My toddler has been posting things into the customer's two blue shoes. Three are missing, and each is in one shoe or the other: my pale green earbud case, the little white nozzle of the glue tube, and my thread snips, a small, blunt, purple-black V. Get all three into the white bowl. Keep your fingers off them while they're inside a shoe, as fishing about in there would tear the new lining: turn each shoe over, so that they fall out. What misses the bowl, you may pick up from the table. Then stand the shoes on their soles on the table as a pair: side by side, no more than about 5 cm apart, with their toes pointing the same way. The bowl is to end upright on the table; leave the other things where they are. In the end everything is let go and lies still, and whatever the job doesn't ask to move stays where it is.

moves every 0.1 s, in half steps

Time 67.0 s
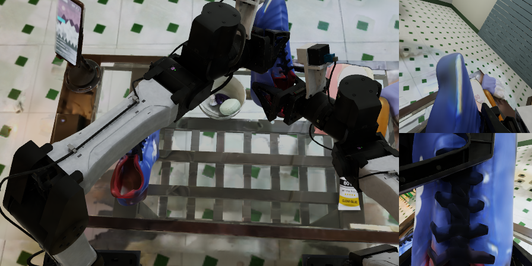C569 R525669345434525571574534558094 L525649354574533558567459438045

R505482512508504502500
R503482510506502502500
R502486508506502502460
R502488506504502502460
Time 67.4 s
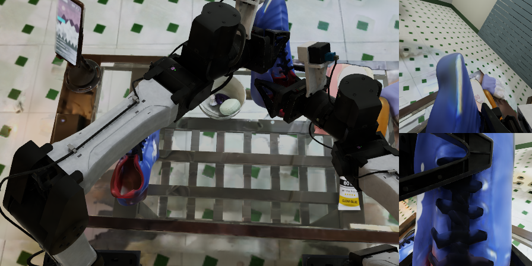C569 R525668345434523571574534558082 L525649354574533558567459438045

R502490506504502500460
R502490504504502500460
R502490504502502500460
R502492504 L500498500500500500529
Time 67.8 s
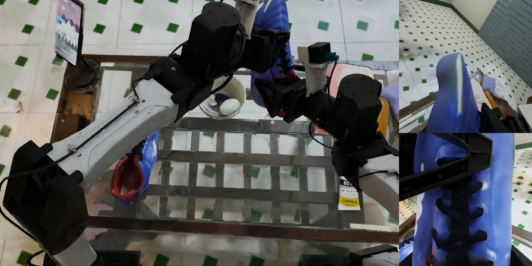C569 R525668346434523571574534558081 L525648354574532559567459438046

R502492504 L500500500500500500529
R500492504 L500500498500500500526
R498488502 L498508498
R498484502506498502490 L498512496496500504500
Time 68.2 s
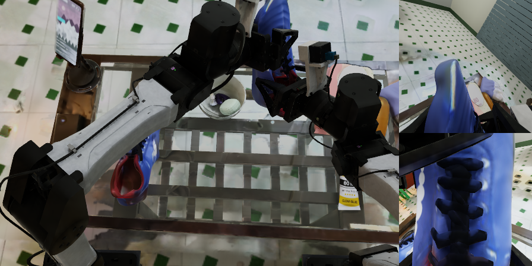C569 R525669346436525572576534556081 L525647354575530559566459437073

R498486500506498502490 L496514496494500504500
R498490498506498502490 L496512496494500504500
R496490498504498502490 L475502479496500504500
R498490500 L454490462
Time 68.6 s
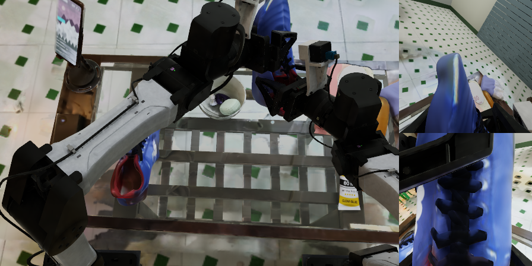C569 R525668346436524573576534556081 L524648353575532558566459438073

R498490498 L435474447
R498492498 L448468459
R483498487494502496490 L440472469500496502500
R471506474485506491490 L433488476498494504500
